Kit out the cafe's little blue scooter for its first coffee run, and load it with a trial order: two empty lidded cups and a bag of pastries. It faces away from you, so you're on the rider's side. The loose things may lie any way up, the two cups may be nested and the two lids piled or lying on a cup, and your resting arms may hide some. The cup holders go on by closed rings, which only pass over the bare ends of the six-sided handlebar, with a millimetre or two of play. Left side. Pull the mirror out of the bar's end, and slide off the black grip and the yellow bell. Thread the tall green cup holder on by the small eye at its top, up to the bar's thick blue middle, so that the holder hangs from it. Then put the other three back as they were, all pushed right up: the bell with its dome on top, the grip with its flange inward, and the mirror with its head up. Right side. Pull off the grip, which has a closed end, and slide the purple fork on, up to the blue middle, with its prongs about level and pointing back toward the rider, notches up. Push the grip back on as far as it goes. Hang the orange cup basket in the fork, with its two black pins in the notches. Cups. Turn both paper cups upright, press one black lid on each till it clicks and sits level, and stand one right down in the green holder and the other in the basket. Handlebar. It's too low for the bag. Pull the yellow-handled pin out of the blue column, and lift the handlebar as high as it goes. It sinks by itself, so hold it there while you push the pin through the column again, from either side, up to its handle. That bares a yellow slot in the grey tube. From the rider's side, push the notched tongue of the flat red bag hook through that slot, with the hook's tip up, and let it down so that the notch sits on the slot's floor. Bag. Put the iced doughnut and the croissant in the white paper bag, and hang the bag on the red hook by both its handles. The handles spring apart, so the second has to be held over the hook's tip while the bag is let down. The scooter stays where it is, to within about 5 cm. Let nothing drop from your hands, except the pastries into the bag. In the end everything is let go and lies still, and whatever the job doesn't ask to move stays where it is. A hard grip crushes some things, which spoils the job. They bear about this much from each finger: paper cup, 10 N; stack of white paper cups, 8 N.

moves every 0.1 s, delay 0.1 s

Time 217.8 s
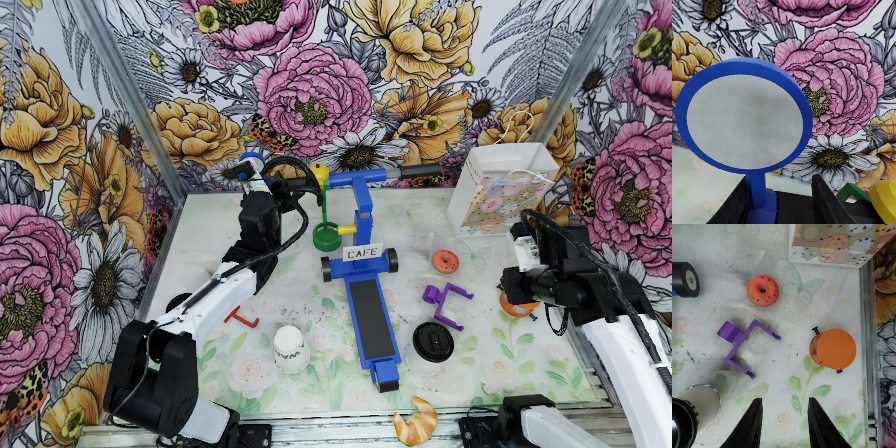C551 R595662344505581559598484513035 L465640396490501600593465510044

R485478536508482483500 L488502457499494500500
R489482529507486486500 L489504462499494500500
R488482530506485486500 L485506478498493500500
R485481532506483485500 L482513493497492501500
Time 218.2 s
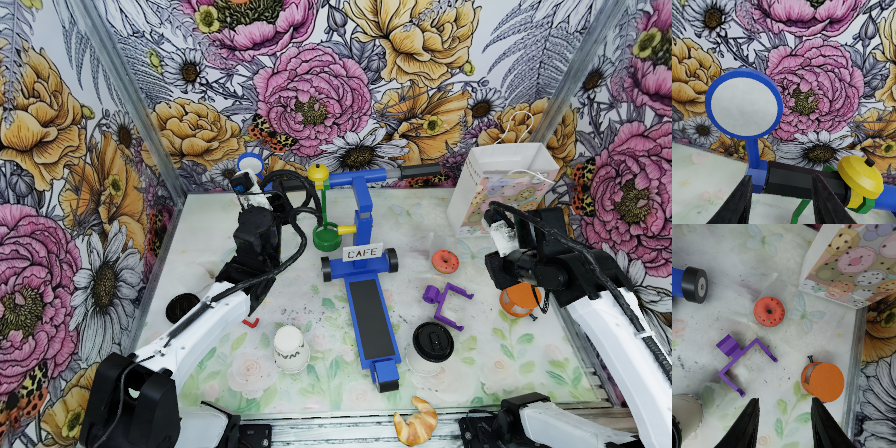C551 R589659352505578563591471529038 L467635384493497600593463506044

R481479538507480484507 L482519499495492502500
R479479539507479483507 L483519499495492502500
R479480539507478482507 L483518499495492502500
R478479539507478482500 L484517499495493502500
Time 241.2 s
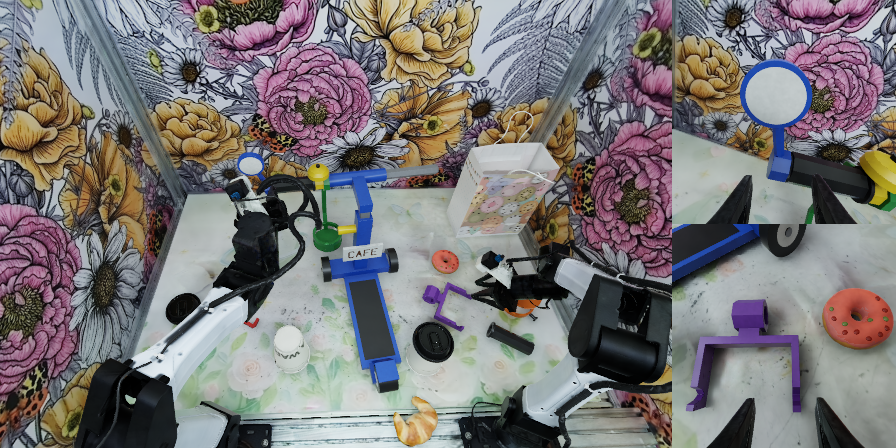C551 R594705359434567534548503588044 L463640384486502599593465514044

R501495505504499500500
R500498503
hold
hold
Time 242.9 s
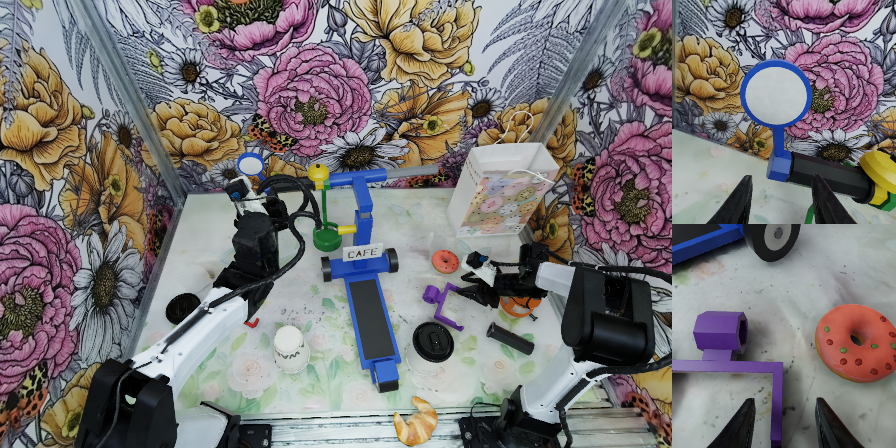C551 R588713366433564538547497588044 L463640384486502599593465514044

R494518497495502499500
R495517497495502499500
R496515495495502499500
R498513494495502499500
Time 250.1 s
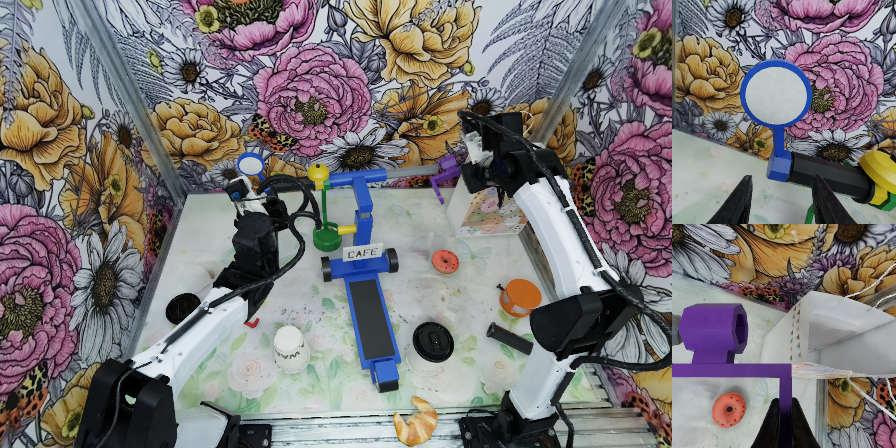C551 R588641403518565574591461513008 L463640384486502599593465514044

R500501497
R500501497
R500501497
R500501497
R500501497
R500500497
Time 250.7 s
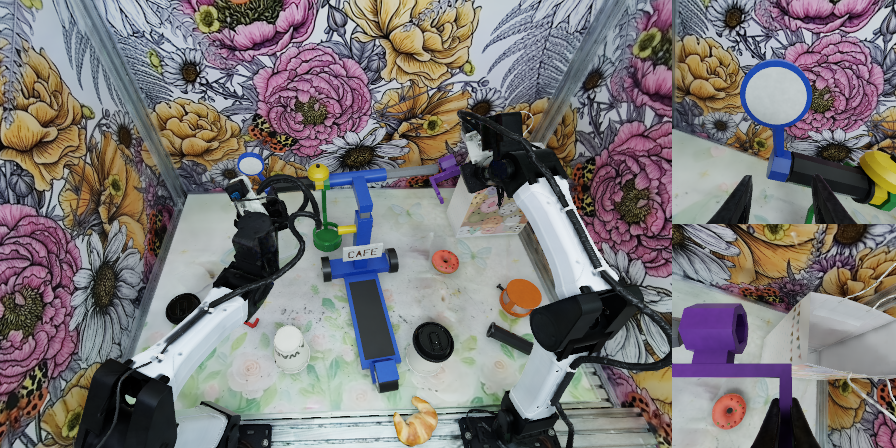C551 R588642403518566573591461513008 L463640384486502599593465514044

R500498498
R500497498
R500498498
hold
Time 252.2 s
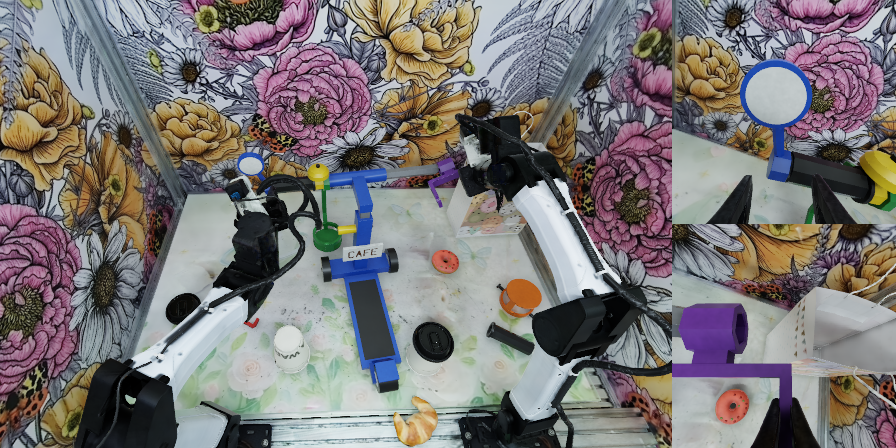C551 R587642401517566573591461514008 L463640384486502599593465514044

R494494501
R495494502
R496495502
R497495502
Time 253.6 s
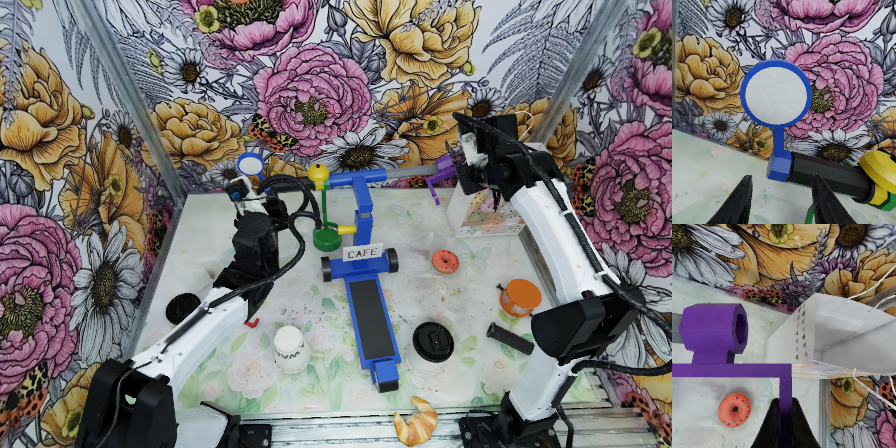C551 R585640401517564575591461512008 L463640384486502599593465514044

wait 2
R500504501
R501506501
R501509501499500501493
R501513500498500503493
R502515499497500504493
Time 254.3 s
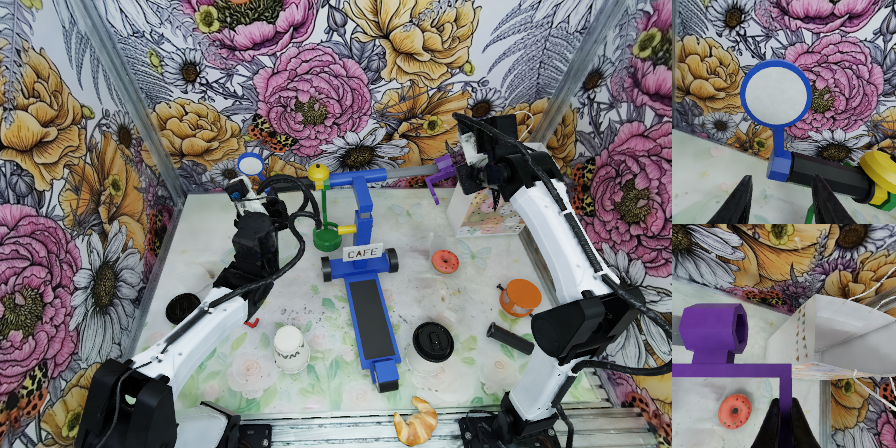C551 R585641401517564575591461512008 L463640384486502599593465514044

R502515498497500505493
R501512498498500505493
R502509497498501503493
R502508497498501502493
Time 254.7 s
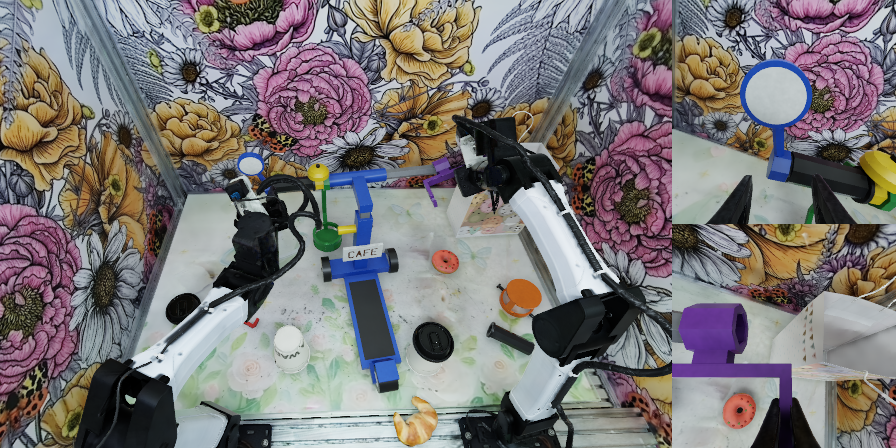C551 R584643401514565574592464515008 L463640384486502599593465514044

R503508497498501502493
R503508497498501502493
R503508497
R503507497
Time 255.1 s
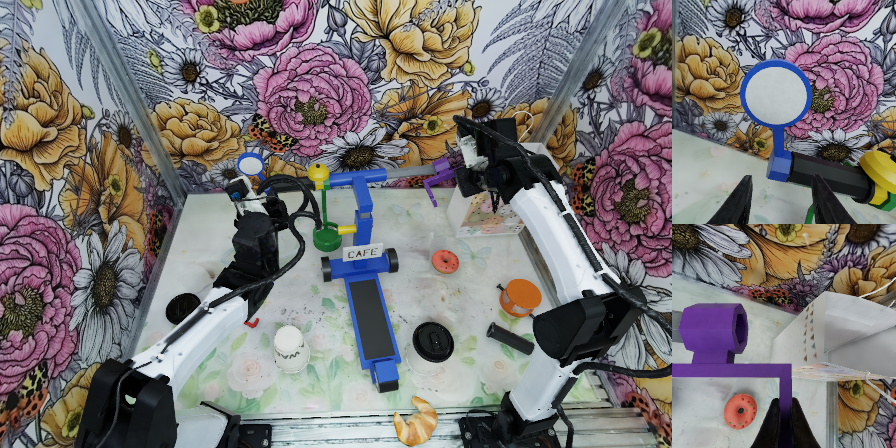C551 R584643401513565574593465514008 L463640384486502599593465514044

R502507498
R502506498
R502506498
R502506498
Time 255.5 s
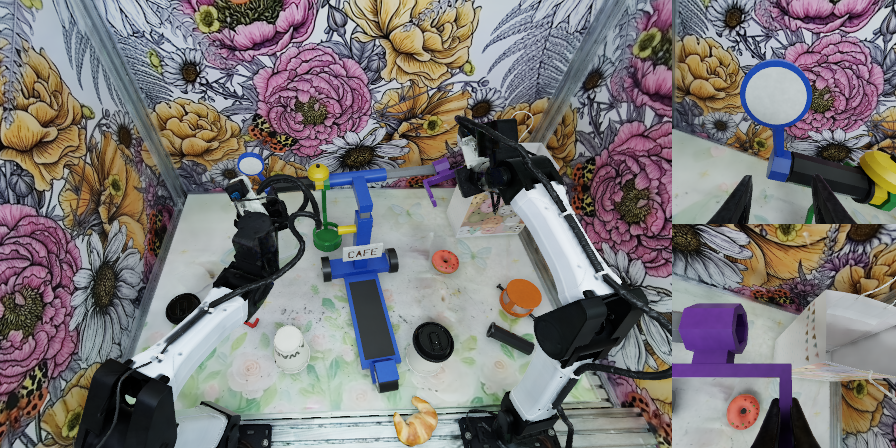C551 R584644401513566574593466514008 L463640384486502599593465514044

R502505498
R502505498
R502505498
R502505498
R502505498
R502505498
R502505498
R502505498
R502504498
R502505498
R502504498
R502504498
R502504498
R502504498
R502504498
R501509498497500505493
R501514499497500511493
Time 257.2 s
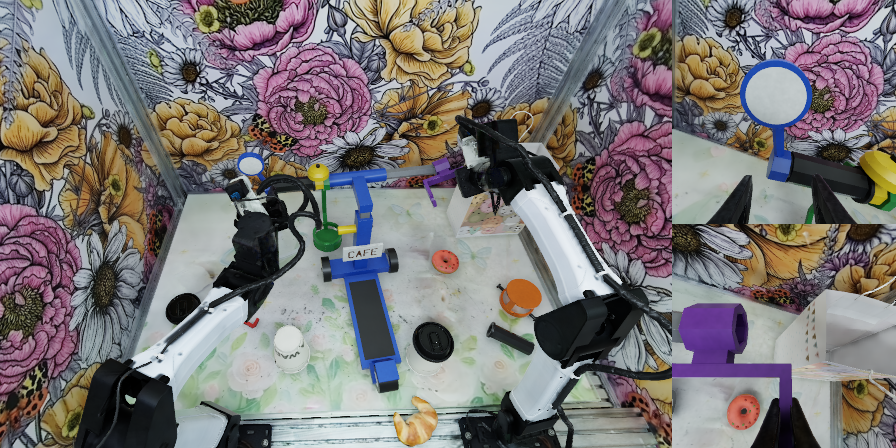C551 R584644401512566574593467514008 L463640384486502599593465514044

R496516499496499516493
R490516498495497518493
R483514498495495519493
R478513497495494519493
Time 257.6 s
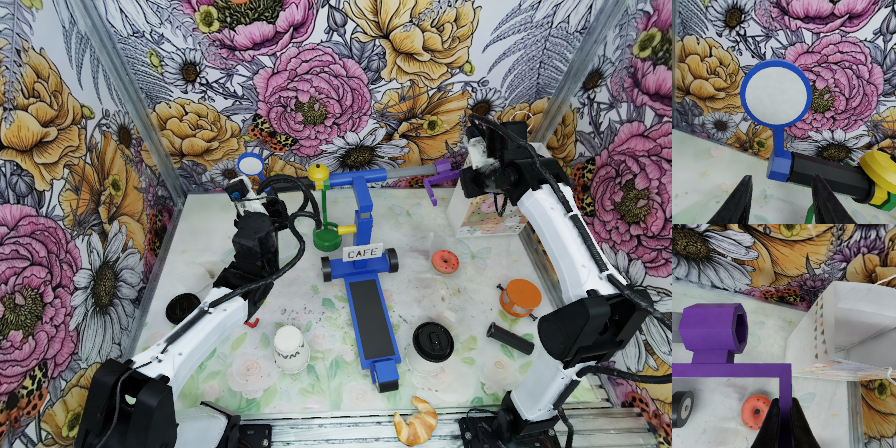C551 R585646401502569573597482514008 L463640384486502599593465514044

R478510497496494515493
R474507497497493513493
R473505497498493511493
R472503497498492511493
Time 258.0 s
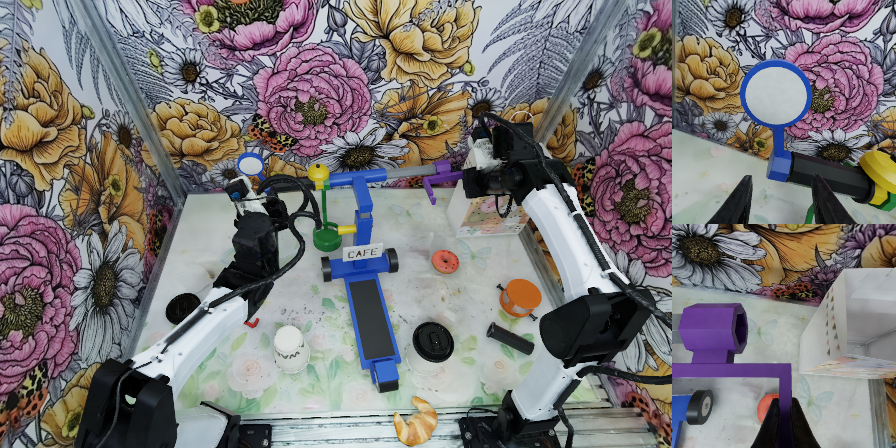C551 R584648401496570571599493513008 L463640384486502599593465514044

R472503497498492509493
R470502497499491508493
R468500497499491507493
R467499497500491506493
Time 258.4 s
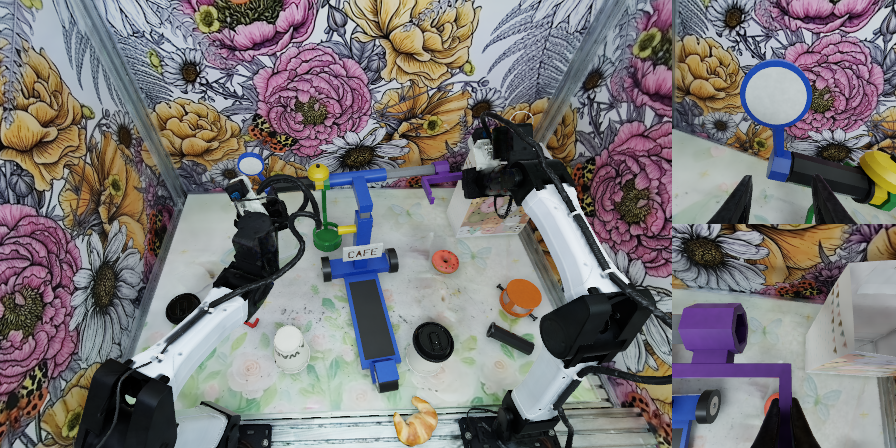C551 R584649401494571571599496513008 L463640384486502599593465514044

R468500496500490506493
R470499497500490505493
R473499497500491505493
R473499497500491504493
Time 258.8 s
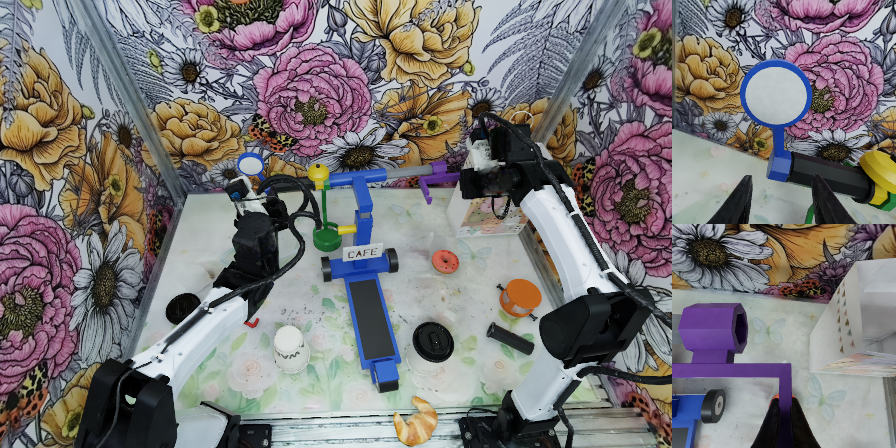C551 R582649401493571570599498513008 L463640384486502599593465514044

R473499497500491504493
R473499497500491504493
R476499497500491504493
R483498497500493504493
R486498498500494503493
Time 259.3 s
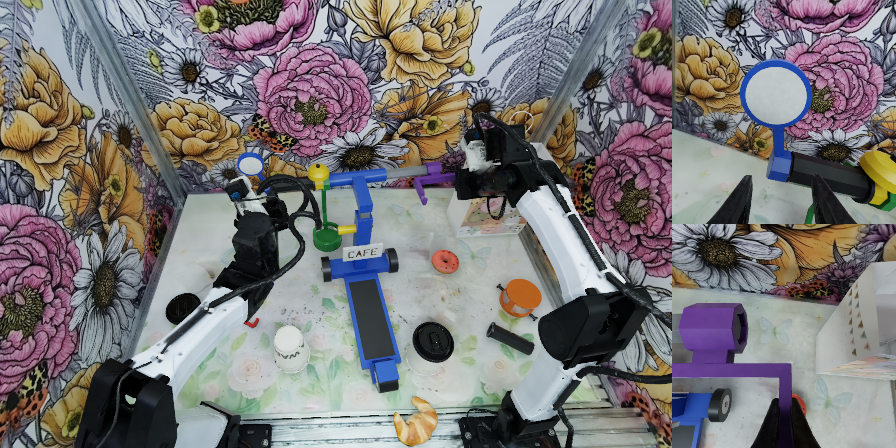C551 R579649400490570570599499515008 L463640384486502599593465514044

R487498498500494503493
R480498497500493503493
R473498496500492504493
R463498495500492504493
R456498494500492504493
R453497493500493503493
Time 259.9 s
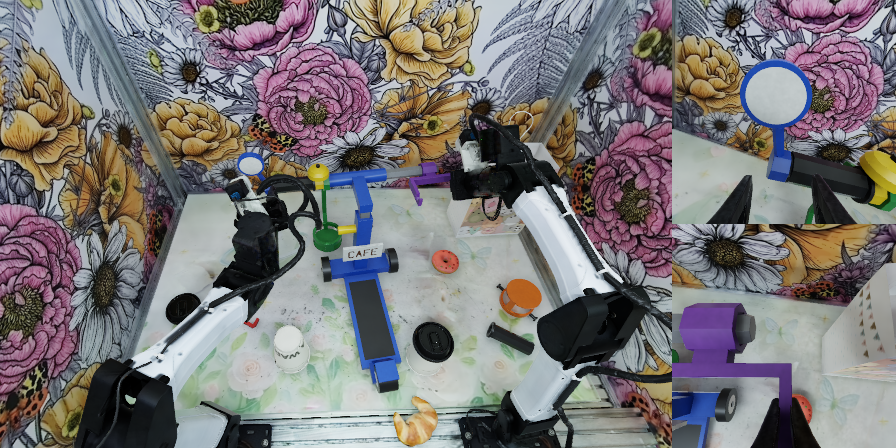C551 R573649400487570570598500518008 L463640384486502599593465514044

R453497492499495503493
R454497492499496503493
R456497492499496502493
R465496493499496502493
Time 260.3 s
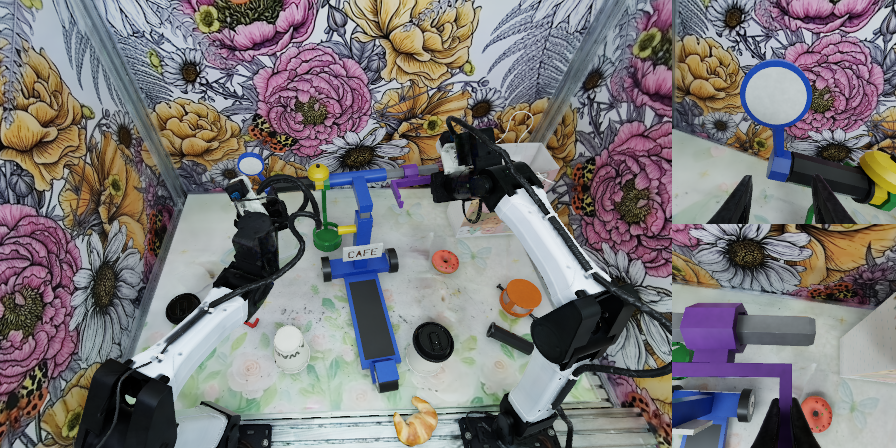C551 R562649398487570570598500518008 L463640384486502599593465514044

R467496493499495502493
R469496494499495503493
R469496494500495503493
R470496494500495503493
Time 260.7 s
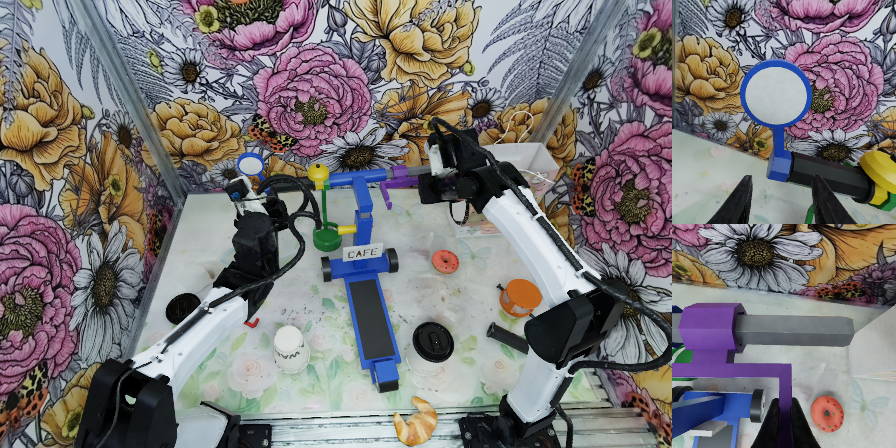C551 R556649397487570570598501518008 L463640384486502599593465514044

R474496495500495502493
R476495495500494502493
R476496495500494502493
R476496495500494502493
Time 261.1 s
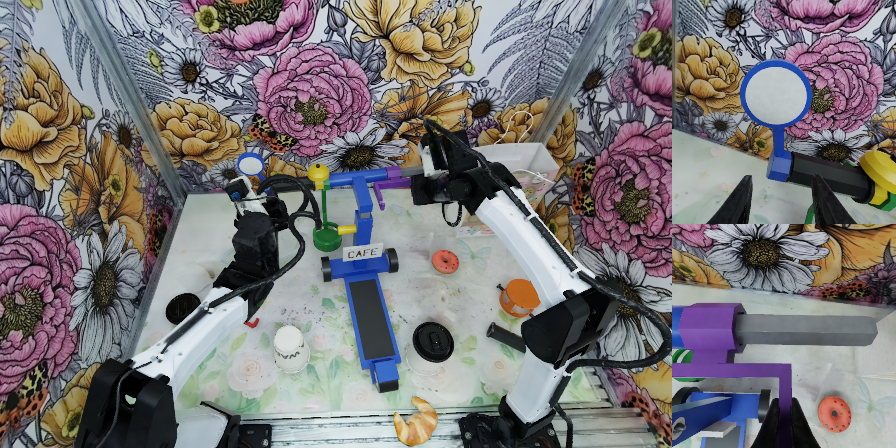C551 R554649397487570570599500517008 L463640384486502599593465514044

R475496495500494503493
R472496495499493503493
R472496495499492503493
R473496495500492503493
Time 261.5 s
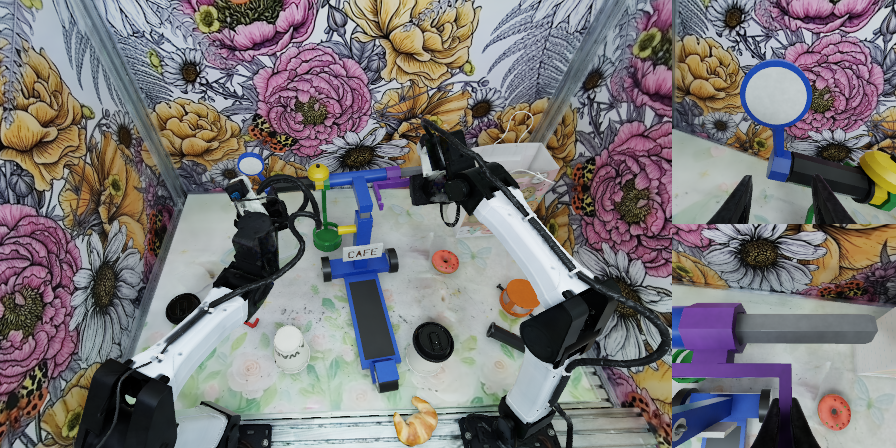C551 R553649396490571570599499515008 L463640384486502599593465514044

R473497495500491504493
R474498495500491504493
R473498495500491504493
R473498495500491504493
R473498495500491504493
R473498495500491504493
R481498497500493503493
R488499498500496502493
R487499498500495502535
R487499498500495502535
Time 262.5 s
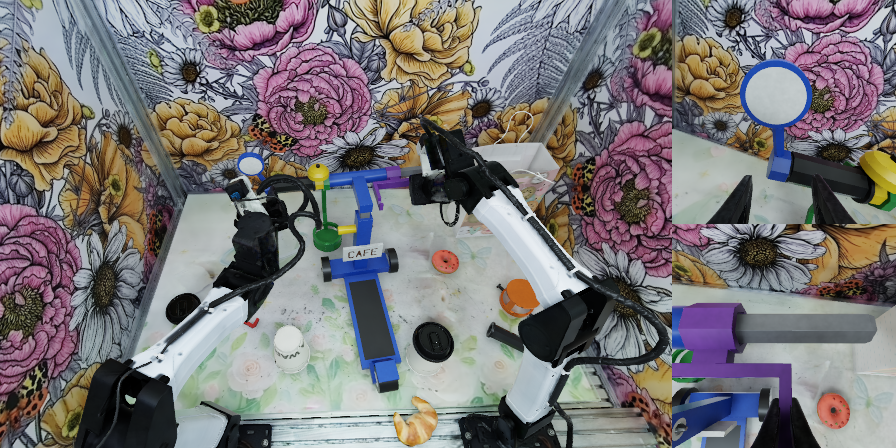C551 R553650395489572569599499516016 L463640384486502599593465514044

R488496500501497502525
R497488510506501503500
R500485514508503503500
R500485515508503503500
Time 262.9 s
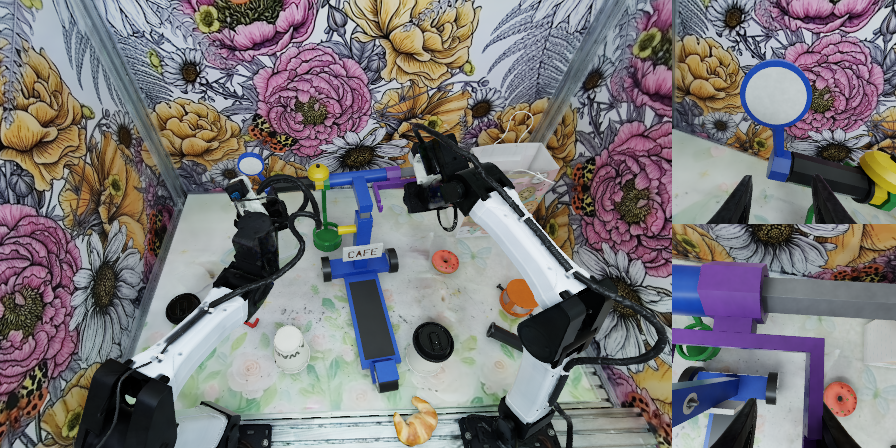C551 R550653391486576563598500522041 L463640384486502599593465514044

R507479511508505502500
R515474506508507501500
R517465489507505501500
R519460472504503500500
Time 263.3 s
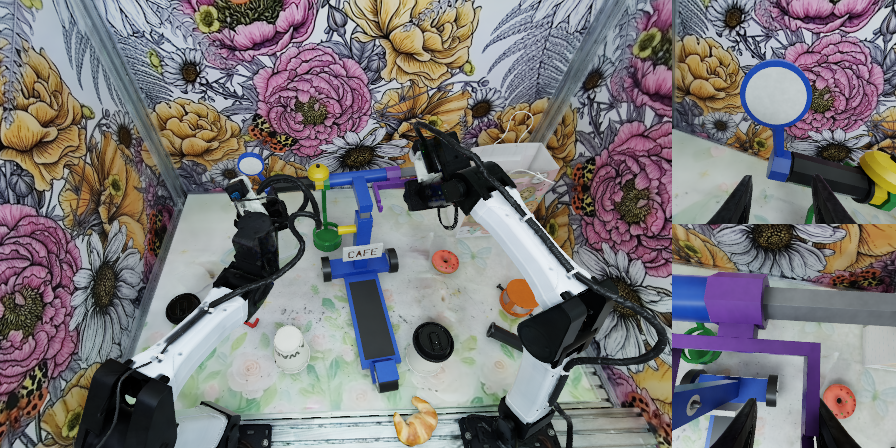C551 R550650392486575565598499521041 L463640384486502599593465514044

R524470461501499500500
R527482456498495499500
R529500456495492498500
R521509469494493497500
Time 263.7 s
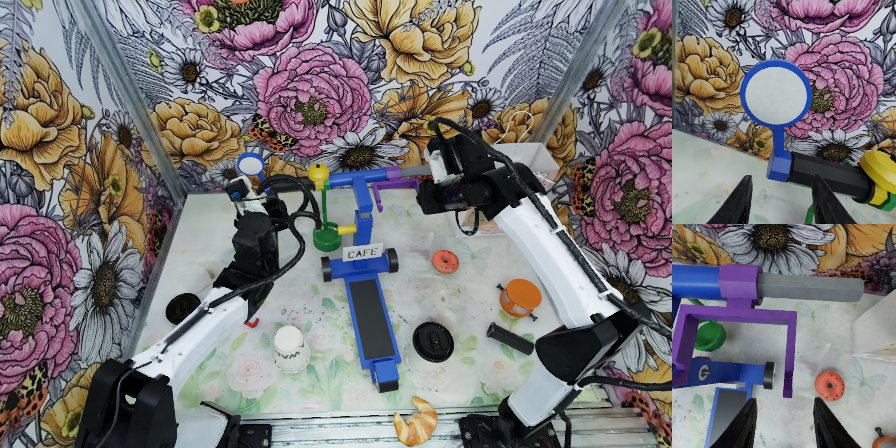C551 R556644382485575565597500523041 L463640384486502599593465514044

R518518474493492496507
R518521475493490495507
R523525470492489494500
R520514476495491496500
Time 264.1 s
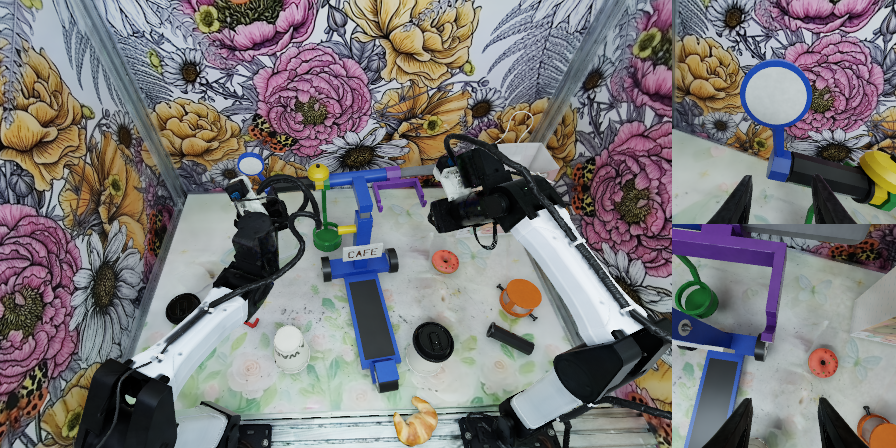C551 R564653372484582555595498531048 L463640384486502599593465514044

R519513476496491496500
R519518476496490495500
R524525472494489493500
R519518479495491495500
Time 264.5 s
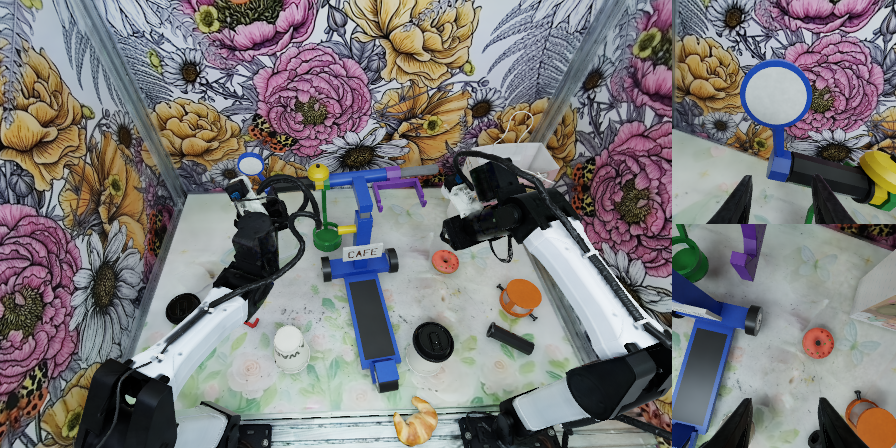C551 R571659365484586548592495539048 L463640384486502599593465514044

R519518480496491495505
R520521479495490495505
R525527474494489494500
R519518481496491495500
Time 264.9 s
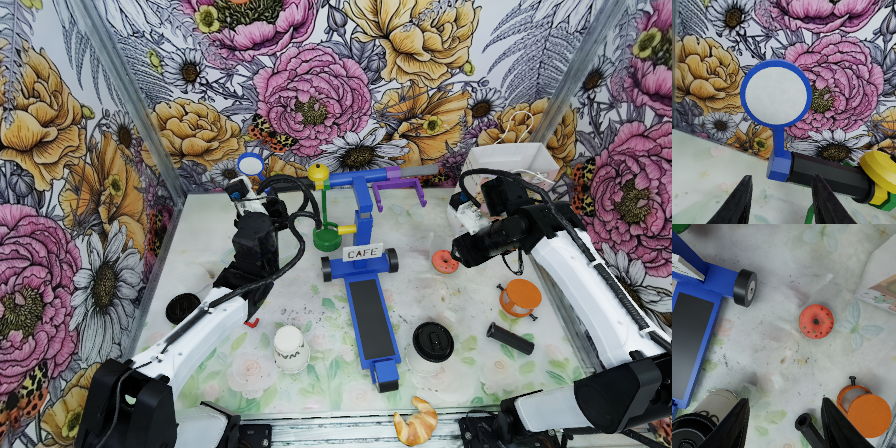C551 R578667359486590540588493546052 L463640384486502599593465514044

R519519480496490495500
R520521479495489495500
R524527475493488494500
R519519481495490495500
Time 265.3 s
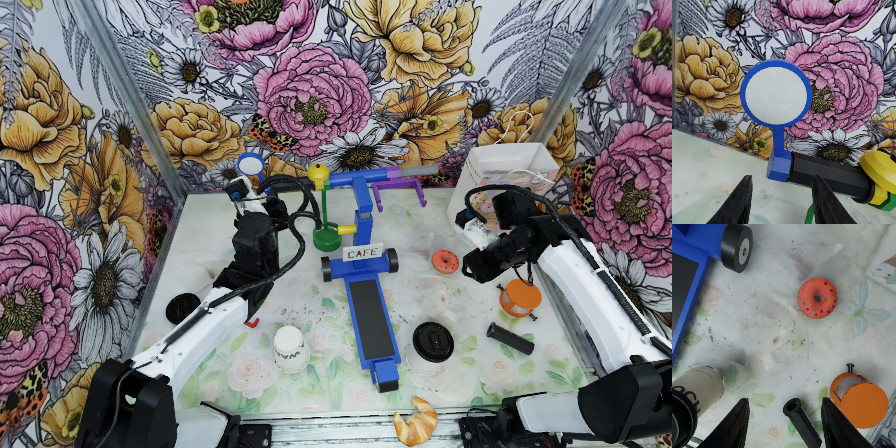C551 R585675354488594533584492553052 L463640384486502599593465514044

R518519479495489496506
R520521477495488496506
R525527473494487495500
R518520479495489496500
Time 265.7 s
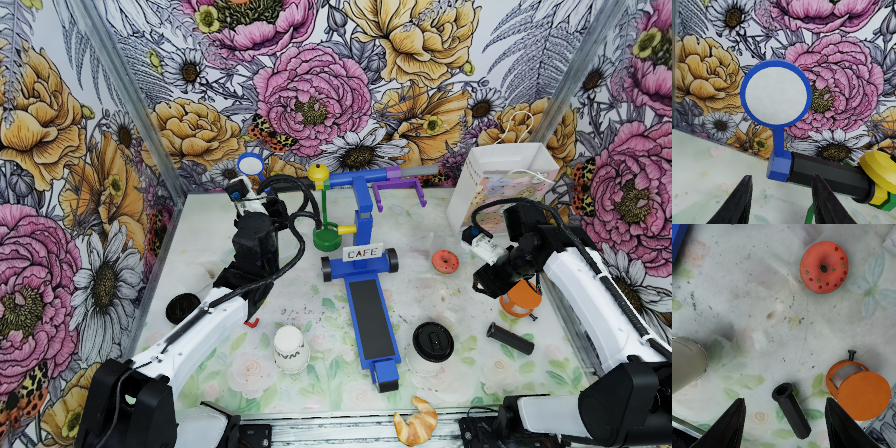C551 R592683347490596525579492561058 L463640384486502599593465514044

R518519480496488496500
R521520479496487496500
R527526474494486496500
R520519480495488497500
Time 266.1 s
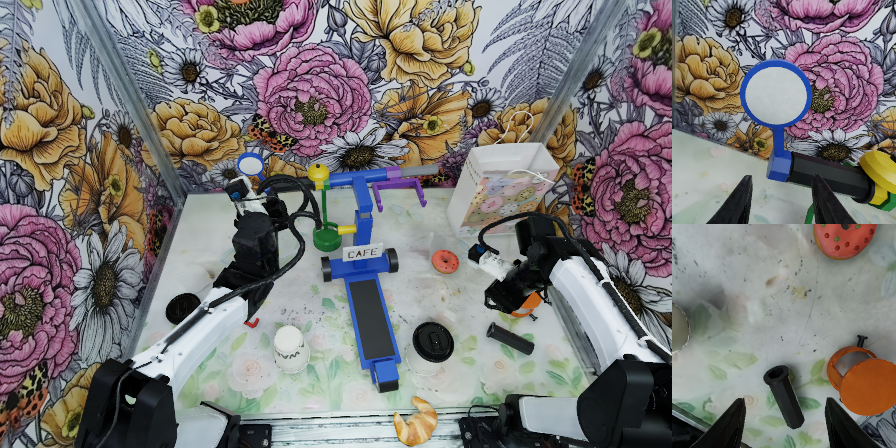C551 R600690341492598518572494569058 L463640384486502599593465514044

R519518481496487497505
R522519479496486497505
R526524474494485497500
R521519478495487497500
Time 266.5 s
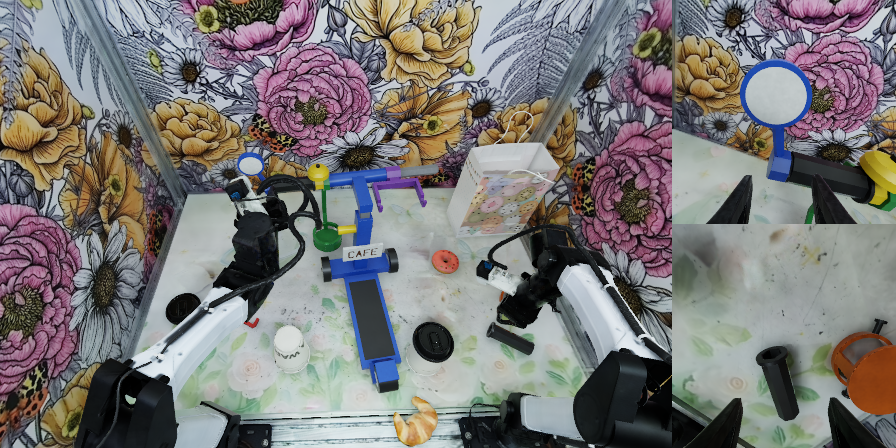C551 R607697335492599512565496576062 L463640384486502599593465514044

R518515482496486497500
R516513484496488497500
R516513483496489498500
R514513483495491498500
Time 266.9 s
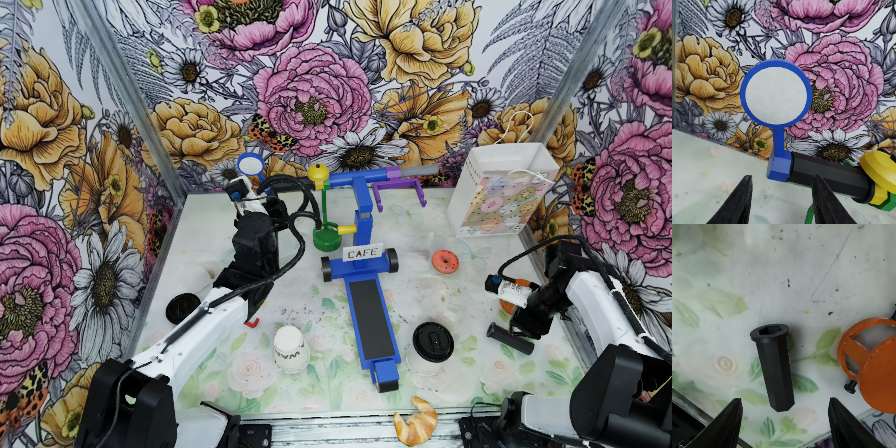C551 R613700332493599510557496582062 L463640384486502599593465514044

R511512484495492499500
R508510486495493499500
R507509486495494499500
R506509487496495499500
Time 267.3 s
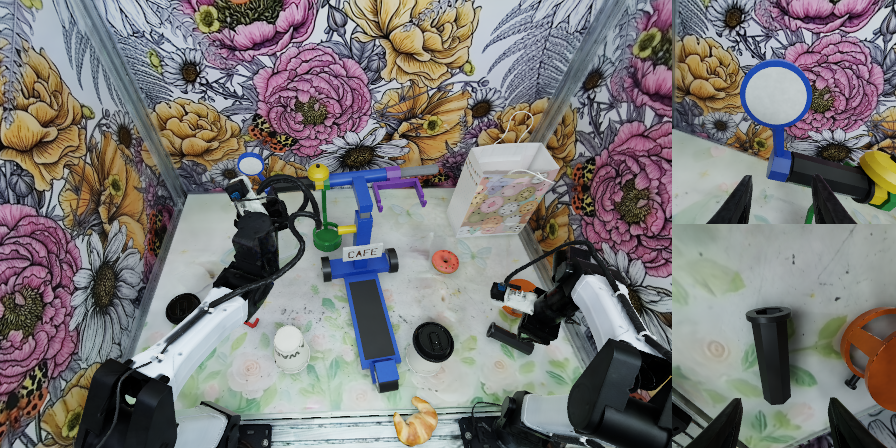C551 R616702330494600508552496586062 L463640384486502599593465514044

R506509486495496500500
R506509486495496500500
R504508488495497500500
R502507489496497500500
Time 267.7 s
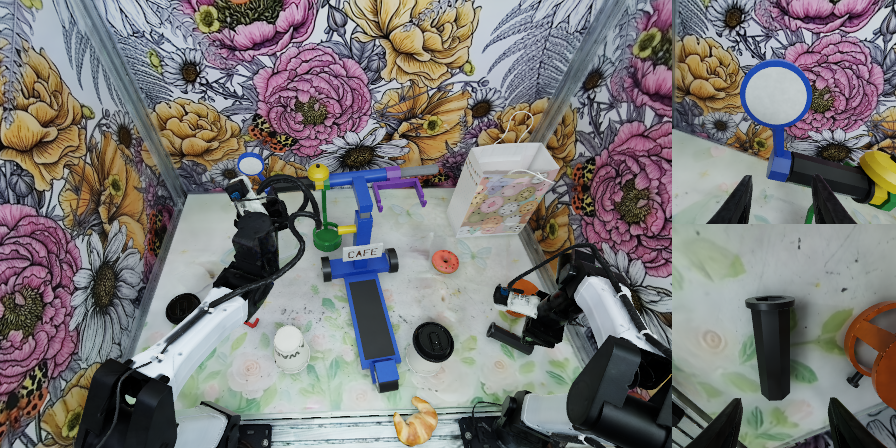C551 R618704329495600507549496587062 L463640384486502599593465514044

R500505490496498500500
R499505490496499500500
R499504490496500500500
R499504490496500501500
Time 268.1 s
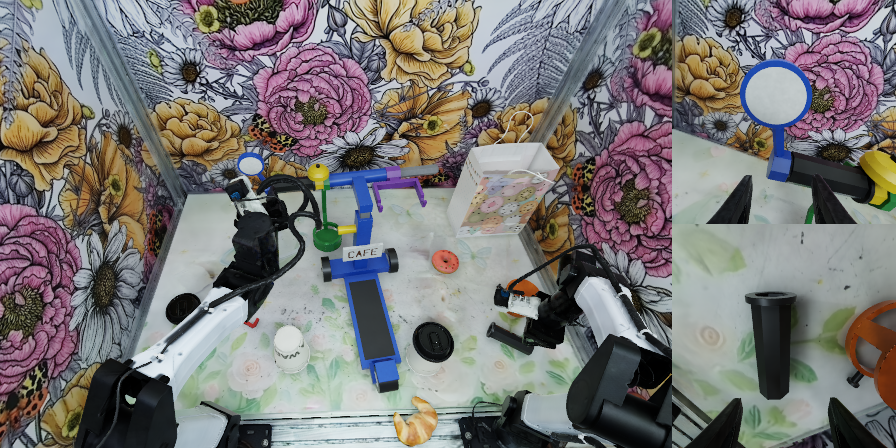C551 R619704328495600506547497588062 L463640384486502599593465514044

R499503491497500501500
R499502493
R498501494
R498500496
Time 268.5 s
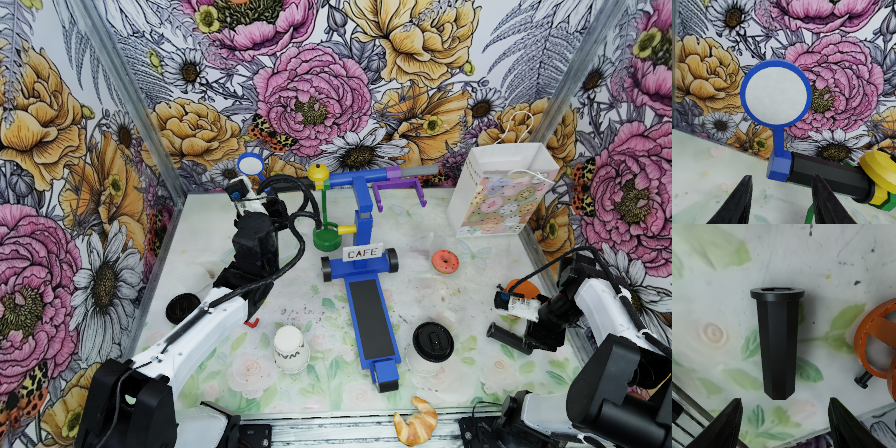C551 R619705327495600505547498588062 L463640384486502599593465514044

R499499498
hold
hold
hold
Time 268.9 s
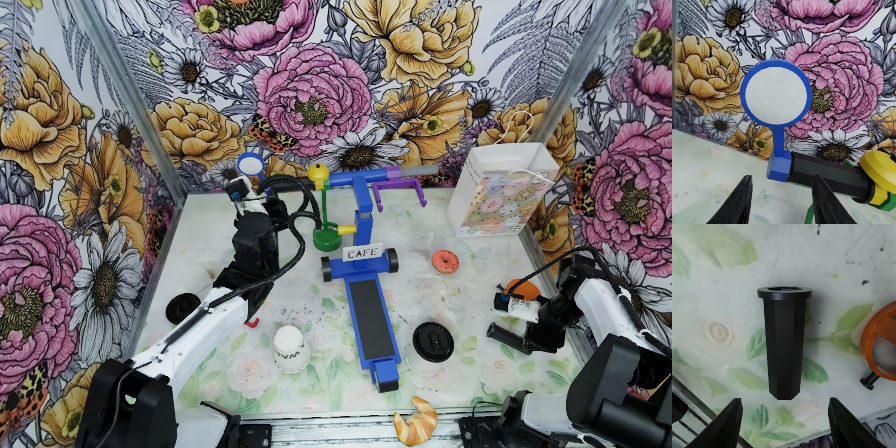C551 R618705326494600503547500588062 L463640384486502599593465514044

hold
R499510501
R499519500
R498524501
R500522505
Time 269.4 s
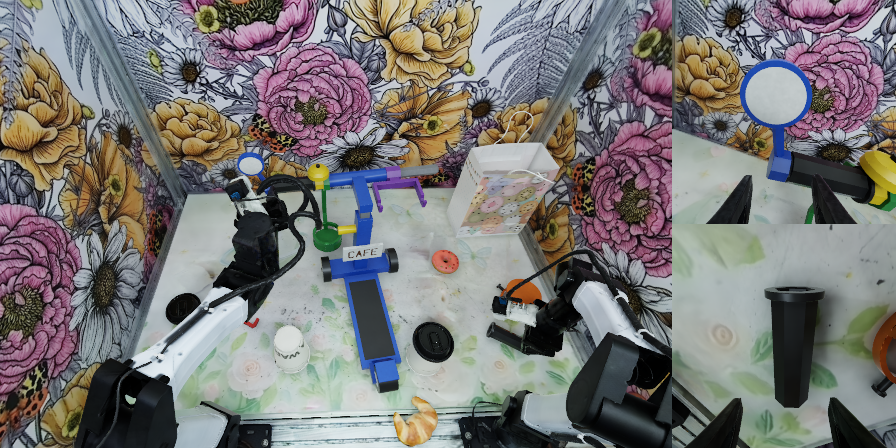C551 R617710324493600501547502588062 L463640384486502599593465514044

R503519509503501498500
R504516510503501498500
R503514509503501498500
R503512508502501498500
